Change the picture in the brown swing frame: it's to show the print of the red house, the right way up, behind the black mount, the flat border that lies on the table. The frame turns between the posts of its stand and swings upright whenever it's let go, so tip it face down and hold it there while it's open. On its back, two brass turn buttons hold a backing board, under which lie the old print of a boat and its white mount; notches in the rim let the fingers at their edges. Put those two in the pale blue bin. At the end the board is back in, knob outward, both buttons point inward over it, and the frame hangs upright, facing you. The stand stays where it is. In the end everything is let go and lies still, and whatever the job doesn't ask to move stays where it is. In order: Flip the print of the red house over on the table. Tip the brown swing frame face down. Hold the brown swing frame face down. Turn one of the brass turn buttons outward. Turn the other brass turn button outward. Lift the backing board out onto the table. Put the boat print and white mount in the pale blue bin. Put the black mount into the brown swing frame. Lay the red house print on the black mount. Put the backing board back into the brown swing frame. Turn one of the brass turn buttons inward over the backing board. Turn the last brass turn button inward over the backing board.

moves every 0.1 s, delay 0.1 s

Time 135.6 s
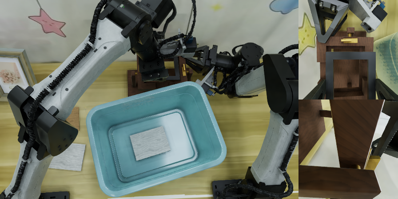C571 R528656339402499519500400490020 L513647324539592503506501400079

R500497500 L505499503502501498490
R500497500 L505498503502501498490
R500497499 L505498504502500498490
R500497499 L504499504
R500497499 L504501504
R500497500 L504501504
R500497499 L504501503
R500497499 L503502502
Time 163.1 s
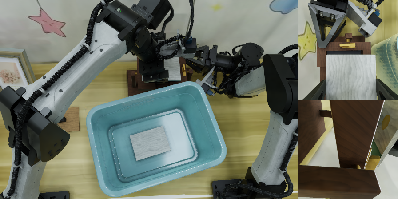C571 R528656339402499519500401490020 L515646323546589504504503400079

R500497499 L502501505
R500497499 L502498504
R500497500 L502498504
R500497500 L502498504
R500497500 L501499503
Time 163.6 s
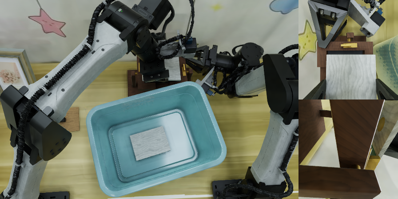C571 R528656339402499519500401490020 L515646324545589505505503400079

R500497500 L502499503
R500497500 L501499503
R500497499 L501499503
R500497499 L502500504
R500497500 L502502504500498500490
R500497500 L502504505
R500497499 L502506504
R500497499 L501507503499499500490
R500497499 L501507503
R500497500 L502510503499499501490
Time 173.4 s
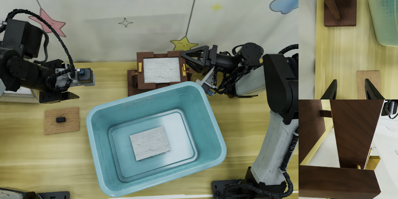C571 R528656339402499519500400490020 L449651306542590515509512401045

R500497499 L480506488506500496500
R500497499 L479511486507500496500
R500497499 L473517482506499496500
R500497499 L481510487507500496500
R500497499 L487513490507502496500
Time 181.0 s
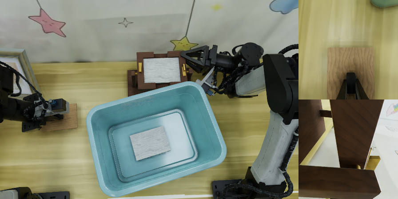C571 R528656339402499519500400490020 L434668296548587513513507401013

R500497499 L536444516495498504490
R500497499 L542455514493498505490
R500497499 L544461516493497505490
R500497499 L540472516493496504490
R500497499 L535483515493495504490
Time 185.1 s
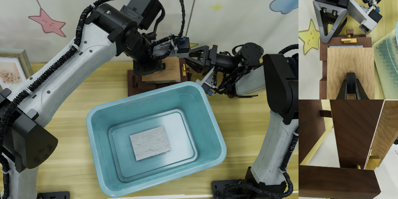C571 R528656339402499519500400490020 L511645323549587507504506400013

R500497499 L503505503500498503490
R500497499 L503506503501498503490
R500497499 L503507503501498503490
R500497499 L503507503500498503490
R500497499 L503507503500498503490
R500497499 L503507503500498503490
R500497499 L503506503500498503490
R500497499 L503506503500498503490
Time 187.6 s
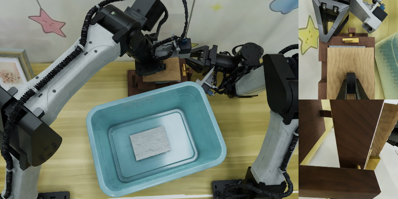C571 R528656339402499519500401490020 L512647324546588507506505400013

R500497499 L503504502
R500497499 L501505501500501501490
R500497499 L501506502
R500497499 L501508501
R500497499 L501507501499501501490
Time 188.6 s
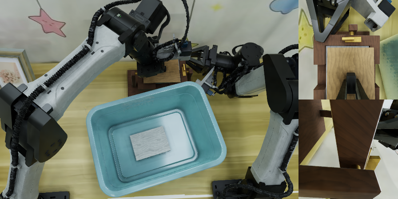C571 R528656339402499519500400490020 L512652325544590505506503400013

R500497499 L500500500500500500490
R500497500
R500497500
R500497499
R500497499 L508498511505500497490
R500497499 L515496523510500493490
R500497499 L518493522510500491490
R500497499 L518491518509501491490
R500497499 L518492515507502490490
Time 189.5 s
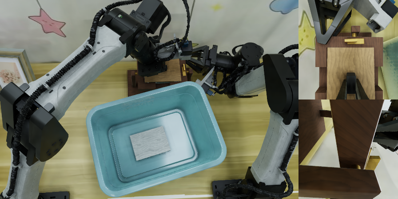C571 R528656339402499519500401490020 L513652326545589507506505400013

R500497499 L518492511505502490490
R500497499 L513494519509500494490
R500497499 L508496526513498498490
R500497499 L513495520509500494490
R500497499 L518494513506502490490
R500497499 L514496517508500492490
R500497499 L510499523512499495490
R500497500 L510499523512499495490
R500497500 L512500519510500494490
R500497499 L514501516509501492490
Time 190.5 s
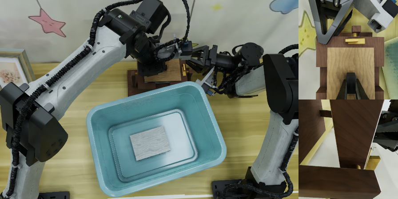C571 R528656339402499519500401490020 L513652326544589508506506400013

R500497500 L511502515509500493490
R500497499 L510503514508500494490
R500497499 L508504511507500495490
R500497499 L506505509506500496490
R500497499 L505506507505500497490
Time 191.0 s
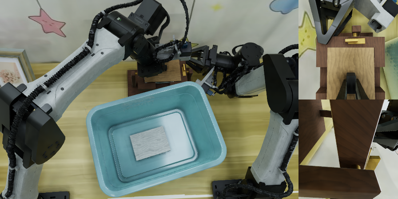C571 R528656339402499519500401490020 L513653326546588510506508400013

R500497499 L503506505504500498490
R500497499 L503506505503500498490
R500497499 L503506505503500498490
R500497499 L503506505503500498490
R500497500 L503506505503500498490
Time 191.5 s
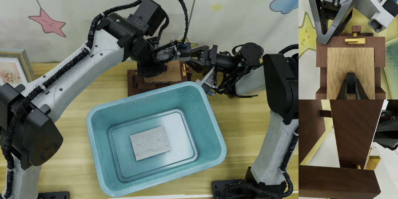C571 R528656339402499519500401490020 L513653326546588510506508401013

R500497499 L503506505503500499490
R500497499 L503506505503500499490
R500497500 L503505505503500499490
R500497499 L503505505503500499490
R500497500 L502503503502500499490
R500497499 L500501500500500500490
R500497499 L500501500500500500532
R500497499 L500501500500500500532
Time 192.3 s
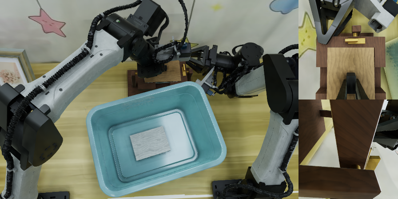C571 R528656339402499519500401490020 L513653326546588510506509401020

R500497499 L500501500500500500523
R500497499
R500497499
R500497499
R500498499 L500486500503500498500
R500497500 L499471499505500496500
R500497499 L502461499505495494500
R500497499 L504450498505491492500
R500498499 L507451499503484490485
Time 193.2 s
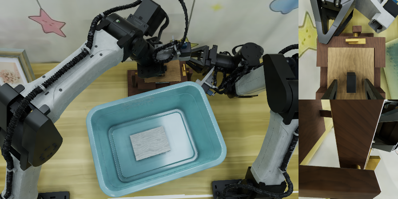C571 R528656339402499519500401490020 L513651326547588511509508401044

R500497499 L510456500500480490485
R500497500 L512465502497476490493
R500497499 L512473503495474490500
R500497499 L513474505495473490500
R500498499 L514473506495472490500
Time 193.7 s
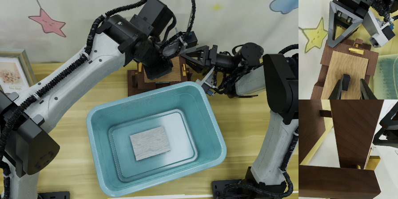C571 R528656339402499519500401490020 L518646324548586517535499406029

R500497499 L514474507495472490500
R500498499 L514474509495472489500
R500498499 L514478509494472490500
R500497499 L514482509493471490500
R500497499 L515485509493472491500
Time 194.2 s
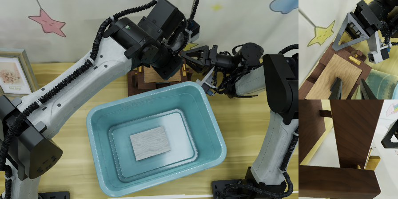C571 R528656339402498519500401490020 L522641325548584524563486423029

R500498500 L514491507492472492500
R500498500 L513494507491472493500
R500497499 L511494507490471493500
R500497499 L508494506490471493500
R500497499 L505496504490471494500
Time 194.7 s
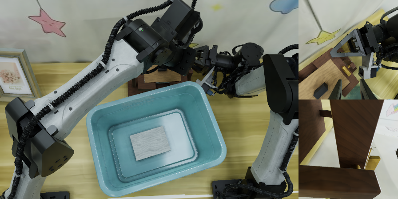C571 R528656339402498519500401490020 L529639326548583530581471450029

R500497499 L501499503489472495500
R500498499 L499500503490472495500
R500497499 L496502503490472495500
R500497499 L495503503490471495500
R500497500 L496506503492478497500
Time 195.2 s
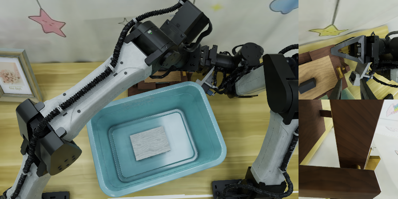C571 R528656339402498519500401490020 L531640326544584533590460483029

R500497499 L496508503495485499500
R500498499 L497508503497491500500
R500497499 L497507503498494501500
R500498499 L497509503499495502500
R500497499 L497511503499496503500
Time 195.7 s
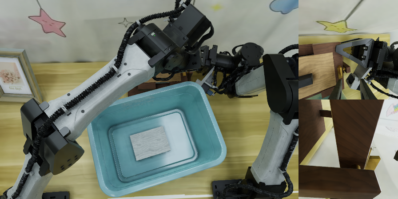C571 R528656339402498519500401490020 L530643326541585533590458497029

R500497499 L497507503500497502500
R500497500 L497504502
R500498499 L497501502
R500497499 L497501502
R500497499 L497501502
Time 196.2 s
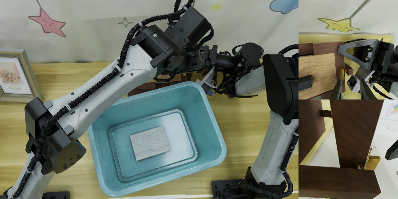C571 R528656339402498519500401490020 L530645326540586533591458499029

R500497500 L497501502
R500498499 L497501502
R500497500 L497501502
R500497500 L497501502
R500498499 L497501502
R500498499 L497501502
R500498499 L497501502
R500498499 L498500501
R500497499 L499499501
R500497500 L499498501
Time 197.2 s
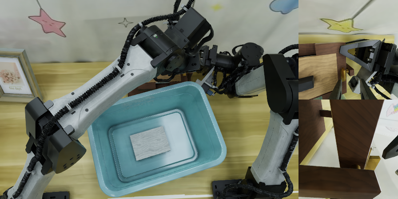C571 R528656339402498519500401490020 L530646327539586533591459500029

R500498499 L499498501
R500498499 L499498501
R500498499 L500498501
R500498499 L500497501
R500497499 L500496501
R500497500 L500496501
R500498499 L500496502
R500497499 L500496502
R500498500 L500496501
R500498499 L500496502
R500498499 L500498502500499500500
R500497499 L499499503500497500500
R500497500 L499502503
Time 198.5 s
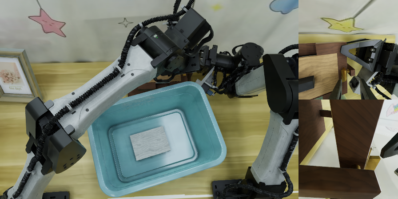C571 R528656339402498519500401490020 L530646327538586533591459500029

R500498499 L499504503499498500500
R500497499 L500505503
R500498499 L500508503499499501500
R500497500 L500509503
R500497500 L500507503
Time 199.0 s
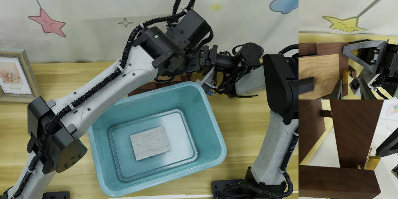C571 R528656339402498519500401490020 L530648327537587533592460502029

R500497499 L500506503500500501500
R500497499 L500508503499500502500
R500498499 L500509503
R500498499 L500509503
R500497499 L499505502
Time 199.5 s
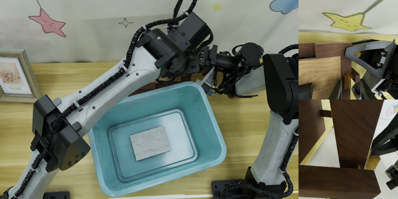C571 R528656339402498519500401490020 L530652327535588531592462503029

R500497500 L498502502
R500498499 L498505502500500501500
R500498500 L499508502499500502500
R500498500 L500500500500500500500
R500498499
R500498499
R500498499
R500498499 L500501500500500500482
R500498499 L500500500500500500482
R500498499 L500500500500500500491
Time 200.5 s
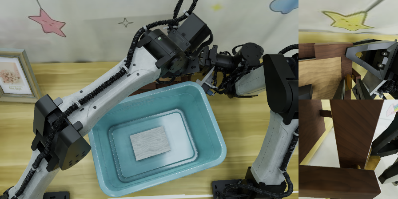C571 R528656339402498519500401490020 L530652327535588531592462503012

R500497500
R500498499
R500498499
R500498499 L500500500500500500493
R500497499 L500501500500500500493
R500498499
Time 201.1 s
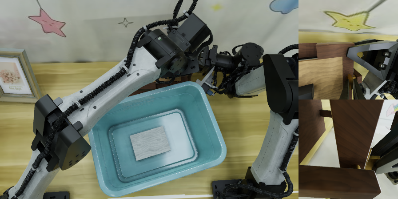C571 R528656339402498519500401490020 L529652327535588532593463503007

R500498499
R500498499
R500498500 L502500500502508501500
R500498499 L502500500505515503500
R500498499 L501500500507522505500
R500498499 L501500501508526506500
L502500500508529505500
L503500499507531504500
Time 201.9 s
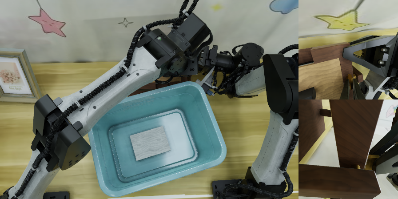C571 R528655339402498519499401487020 L529652327535588531593469483006

L504500499507532503500
L504500498506533503500
L504500498506533502500
L504500498506533501500
L505500498506533500500
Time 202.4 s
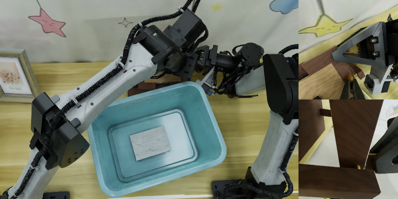C571 R528655339402498519499401487020 L529652327540588525584476451006

L505500498506533499500
L505500498507533499500
L505501498507532499500
L505501498508532499500
L505501498509532500500
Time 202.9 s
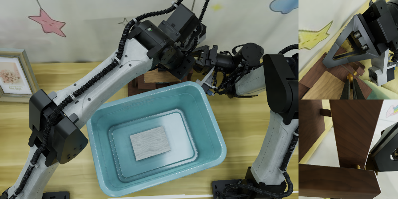C571 R528655339402498519499401487020 L529652327546587518563483424006

L505501498510531500500
L505501498512530501500
L505501498512530501506
L505501498513530502500
L505501498513529502500
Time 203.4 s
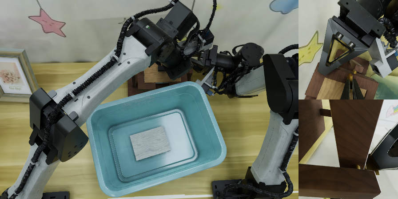C571 R528655339402498519499401487020 L529652327547587516535498407005

L505501498513529502500
L504502498513529502500
L504502499513529502500
L504502499509522501500
L504502499504515499500
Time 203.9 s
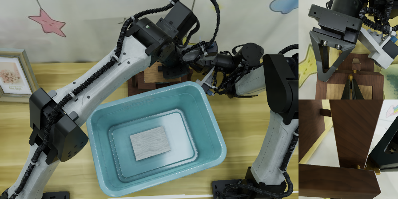C571 R528655339402498519499401487020 L529652327547587516507514401004

L504502498501510499526
L504501498500507498526
L504500498500505498514
L503496499500504497500
L503496499499504497500
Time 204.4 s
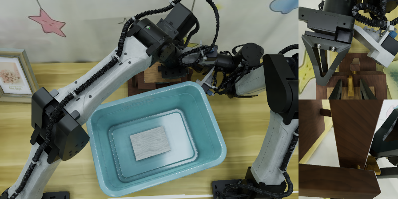C571 R528655339402498519499401487020 L530653327547587515501516401029

L503496499499504497500
L503476498502504495500
L502456497505503492500
L502457497505503492500
L502458497505503492500
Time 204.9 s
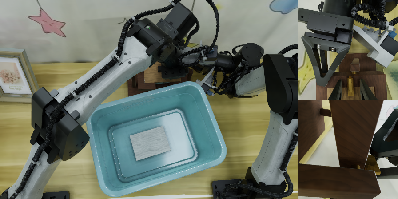C571 R528655339402498519499401487020 L530652326548587515501516401029

L502460497505503492500
L501464498504503493500
L501467498504503494500
L501470498503503494500
L502470497503503494500
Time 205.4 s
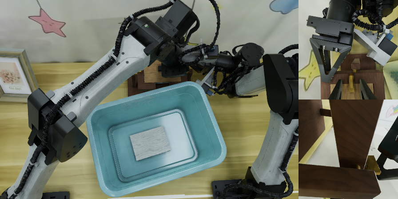C571 R528655339402498519499401487020 L530650327549586516501518402029

L501470498503503494500
L501470497503503494500
L501470498503503494500
L502470497503503494500
L502470497503503494500
L502470497503503494500
L501470498503503494500
L501470498503503494500
L501471498503503494500
L501472498503503495500
L501473498503502495500
L501474498503502495500
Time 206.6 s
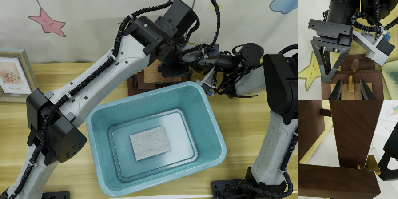C571 R528655339402498519499401487020 L530649326550585516500518402029

L501474498503502495500
L501474498503502495500
L501475498503502495500
L501476498503502495500
L501479499502502496500
L501485499501502497500
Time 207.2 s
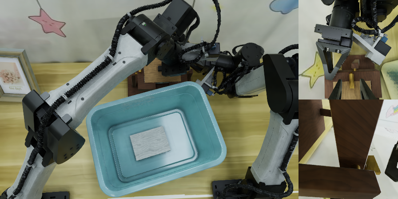C571 R528655339402498519499401487020 L530645326552584517500520402029

L501489500
L500491499
L499493499
L499494499
L499494499
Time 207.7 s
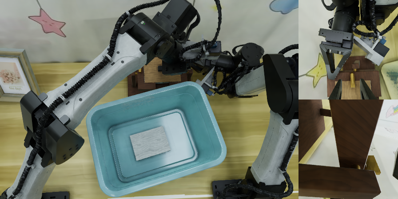C571 R528655339402498519499401487020 L531644326553583517500520402029

L493494499499493498500
L488493499497485498500
L483492500496479497500
L484486506498474496500
L484486508498472496500
L483488509498471496500
